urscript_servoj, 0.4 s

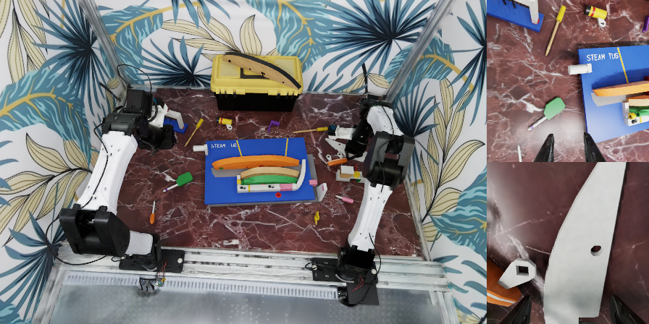R joints -10 134 111 -66 0 -80, 448 -383 16, -1 1 -100, 93 -35 -1, 67. L joints -2 77 78 -65 13 -7, 313 259 224, 42 -23 -88, -2 -97 24, 26. Camera -179 10 979, 50 2 -87, 5 -100 1
servoj([-0.1827, 2.3394, 1.9353, -1.1464, -0.0013, -1.3940]) # right
rq_move(71) # right
servoj([-0.0309, 1.3367, 1.3610, -1.1261, 0.2230, -0.1190]) # left
rq_move(184) # left

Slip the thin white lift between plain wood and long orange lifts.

servoj([-0.1826, 2.3466, 1.9255, -1.1306, -0.0011, -1.3912]) # right
rq_move(74) # right
rq_move(185) # left
